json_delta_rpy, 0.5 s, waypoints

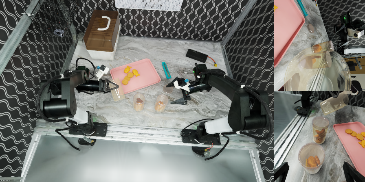R 181 -122 153, -17 88 -44, 98 20 3, 93. L 207 173 139, 15 -95 -26, -34 -29 89, 64. Camera -199 42 856, 48 2 -88, 7 -100 2

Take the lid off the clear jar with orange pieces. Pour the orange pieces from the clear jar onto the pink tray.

{"right": {"position": {"x": -11.3, "y": 0.4, "z": 3.3}, "rotation": {"roll": 1.6, "pitch": 3.4, "yaw": 0.3}, "grip": 1.00}, "left": {"position": {"x": -105.4, "y": -23.8, "z": -34.3}, "rotation": {"roll": 27.1, "pitch": -48.8, "yaw": -42.1}, "grip": 0.50}}
